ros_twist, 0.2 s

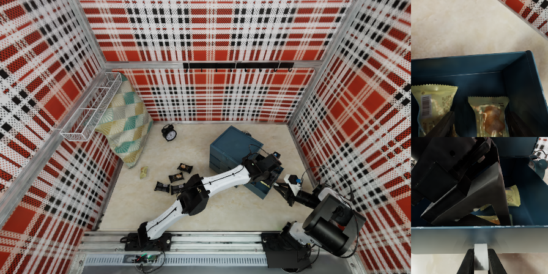R 218 -301 112, 61 70 -37, 75 -66 -1, 13. L 281 -267 118, 36 -54 -76, -74 -66 12, 57. Camera -120 49 895, 64 0 -77, 0 -100 0

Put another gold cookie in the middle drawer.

right_twist: {linear: {x: 0.000, y: 0.000, z: 0.000}, angular: {x: 0.00, y: 0.00, z: 0.00}}
right_gripper: {position: 0.000}
left_twist: {linear: {x: -0.086, y: 0.096, z: 0.080}, angular: {x: 0.11, y: 0.05, z: 0.03}}
left_gripper: {position: 0.057}
